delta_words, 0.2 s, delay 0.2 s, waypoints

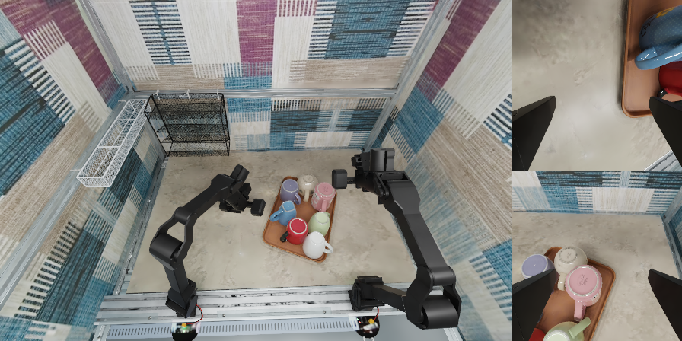R 324 609 478, -5 65 76, 100 2 6, 86. L -48 797 431, 35 93 5, 89 -32 -32, 86. Camera 897, -2 77 64, 100 2 0

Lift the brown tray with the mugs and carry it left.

R right 0 L right 40 down 41 near 35 tipnear 11 cw 5 tipleft 1
